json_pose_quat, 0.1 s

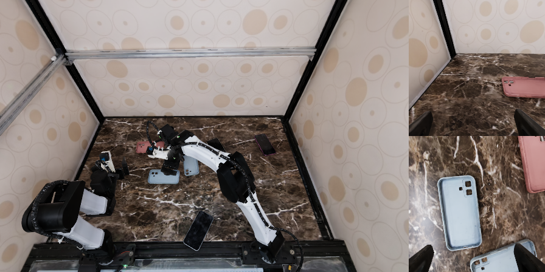R 352 102 99, 13 38 -92, 99 -14 8, 95. L 358 357 116, 95 23 -20, 21 -97 -9, 95. Camera -133 -62 885, 64 0 -77, -1 -100 0
{"right": {"position": [0.352, 0.102, 0.099], "rotation": [0.102, -0.734, -0.648, -0.177], "gripper": 0.095}, "left": {"position": [0.358, 0.357, 0.116], "rotation": [0.103, -0.773, -0.053, -0.624], "gripper": 0.095}}

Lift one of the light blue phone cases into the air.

{"right": {"position": [0.336, 0.108, 0.089], "rotation": [0.114, -0.720, -0.673, -0.127]}}
